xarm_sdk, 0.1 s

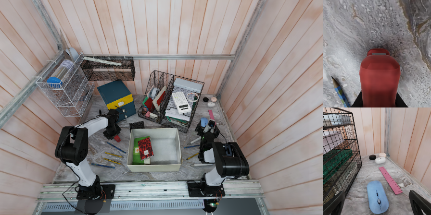R 357 -371 122, 93 -35 -10, -35 -93 -5, 97. L 338 271 17, 11 12 -99, 71 -70 0, 31. Camera -120 -55 886, 63 -1 -77, -2 -100 0
right.set_servo_cartesian([357.0, -370.6, 122.0, -153.9, -83.7, -46.7])
right.set_gripper_position(850)
left.set_servo_cartesian([338.1, 271.1, 17.2, -179.9, -9.3, 45.5])
left.set_gripper_position(269)

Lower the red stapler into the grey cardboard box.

right.set_servo_cartesian([357.0, -370.6, 122.1, -153.7, -83.7, -47.0])
left.set_servo_cartesian([330.6, 260.3, 78.7, -180.7, -9.6, 40.7])
left.set_gripper_position(0)
